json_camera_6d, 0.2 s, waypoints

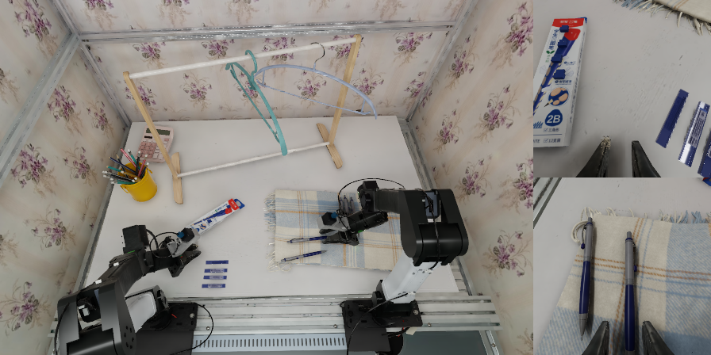R 180 184 931, -76 45 47, -14 -81 56, 30. L -218 225 922, 67 -3 75, 56 68 -47, 21. Camera 923, -2 -54 -84
{"right": {"position": [0.180, 0.184, 0.931], "rotation": [-0.641, -0.361, -0.678, -0.138, -0.814, 0.564], "gripper": 0.030}, "left": {"position": [-0.218, 0.225, 0.922], "rotation": [0.497, -0.728, -0.472, 0.556, 0.685, -0.471], "gripper": 0.021}}

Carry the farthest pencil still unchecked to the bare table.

{"right": {"position": [0.180, 0.187, 0.937], "rotation": [-0.629, -0.361, -0.688, -0.134, -0.822, 0.554], "gripper": 0.030}, "left": {"position": [-0.218, 0.225, 0.921], "rotation": [0.497, -0.729, -0.470, 0.555, 0.684, -0.474], "gripper": 0.022}}
